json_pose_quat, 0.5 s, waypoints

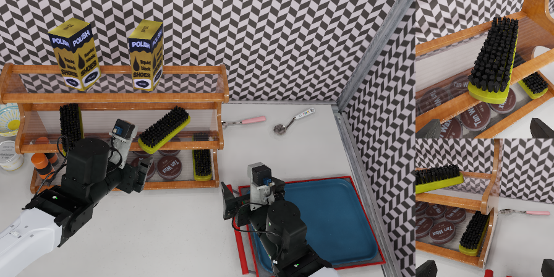R 362 -167 185, 93 25 -27, 27 -96 0, 92. L 429 79 198, 76 -42 -50, -48 -88 0, 80. Camera 9 -3 895, 55 -11 -83, -6 -99 9
{"right": {"position": [0.362, -0.167, 0.185], "rotation": [0.080, -0.791, -0.107, -0.597], "gripper": 0.092}, "left": {"position": [0.429, 0.079, 0.198], "rotation": [0.126, 0.839, -0.212, 0.485], "gripper": 0.080}}

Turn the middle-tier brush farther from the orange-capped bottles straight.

{"left": {"position": [0.452, 0.061, 0.196], "rotation": [0.134, 0.828, -0.217, 0.499], "gripper": 0.081}}
